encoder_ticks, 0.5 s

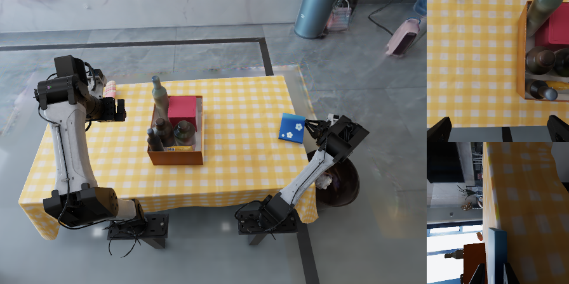R joints -50 152 105 -44 -80 -1, 425 -481 12, 76 63 -17, -13 -11 -99, 19. L joints 13 76 97 -84 6 10, 272 276 309, 45 1 -89, 2 -100 0, 95. Camera -198 -39 893, 52 -1 -85, -4 -100 -1
1478,3776,3245,1549,1133,2040,19,2196,2918,3152,1091,2111,2167,95

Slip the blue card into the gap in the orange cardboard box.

1480,3814,3332,1367,1163,1849,38,2196,2918,3152,1091,2111,2167,95
